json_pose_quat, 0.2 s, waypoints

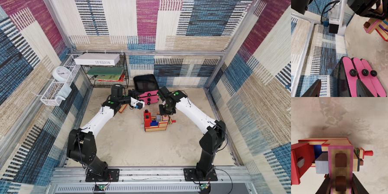R 340 -93 177, 22 6 -97, 8 -100 -4, 31. L 411 61 271, 43 -86 -29, -42 10 -90, 53. Camera -105 47 911, 63 -1 -78, -1 -100 1
{"right": {"position": [0.340, -0.093, 0.177], "rotation": [0.025, -0.993, -0.038, -0.112], "gripper": 0.031}, "left": {"position": [0.411, 0.061, 0.271], "rotation": [0.037, -0.314, 0.739, -0.595], "gripper": 0.053}}

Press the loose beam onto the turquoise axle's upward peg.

{"right": {"position": [0.336, -0.099, 0.169], "rotation": [0.003, -0.994, -0.033, -0.104], "gripper": 0.000}, "left": {"position": [0.414, 0.061, 0.275], "rotation": [0.038, -0.316, 0.735, -0.599], "gripper": 0.054}}
